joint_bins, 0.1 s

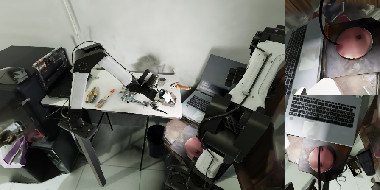R joints -13 76 96 -83 -5 -11, 273 -360 312, 47 -3 -88, -3 -100 1, 95. L joints -43 111 59 17 36 54, 281 -94 96, 7 -88 -47, -87 18 -46, 65. Camera -290 -236 663, 67 36 -65, 47 -88 0

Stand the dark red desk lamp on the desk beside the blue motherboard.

128 128 128 128 128 128 255 126 133 130 134 128 126 177
